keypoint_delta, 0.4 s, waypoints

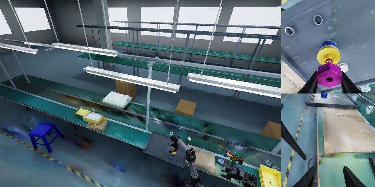R 990 1679 823, -70 49 51, 52 -14 85, 53. L 459 1628 1097, 1 100 6, -69 -3 72, 40. Camera 1754, 0 54 84, 100 0 0

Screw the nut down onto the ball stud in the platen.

R500500500498501496502499504 L500516506531502462475498519
